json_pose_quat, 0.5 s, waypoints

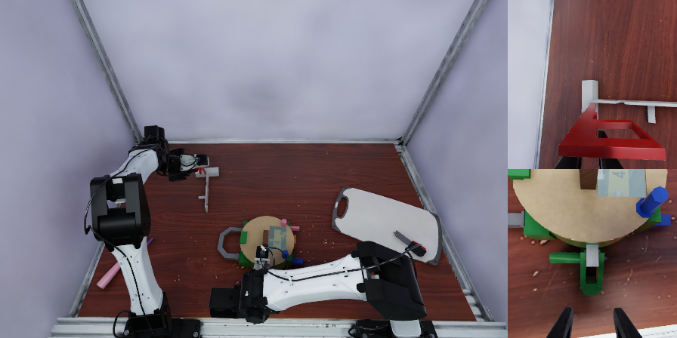R 103 40 72, 49 -8 -87, -9 -100 5, 35. L 493 278 124, 49 -47 -73, -85 -8 -51, 17. Camera -155 47 862, 66 2 -75, 1 -100 -2
{"right": {"position": [0.103, 0.040, 0.072], "rotation": [0.034, 0.965, -0.036, 0.257], "gripper": 0.035}, "left": {"position": [0.493, 0.278, 0.124], "rotation": [0.016, -0.639, 0.677, -0.365], "gripper": 0.017}}

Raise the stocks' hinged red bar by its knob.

{"right": {"rotation": [0.033, 0.965, -0.036, 0.258], "gripper": 0.034}, "left": {"position": [0.492, 0.278, 0.122], "rotation": [0.014, -0.641, 0.678, -0.359], "gripper": 0.015}}
